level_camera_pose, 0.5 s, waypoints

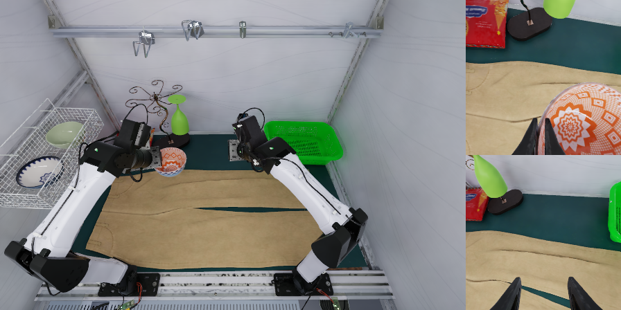R 18 550 510, -28 65 71, 96 16 23, 50. L -270 565 471, 2 77 64, 99 -11 10, 9. Camera 867, 0 76 65, 100 -1 0
R504637378472565571596516523050 L433641368502577564599489510009

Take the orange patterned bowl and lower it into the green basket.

R490635377471572563596520522049 L449647376517576563598483494000
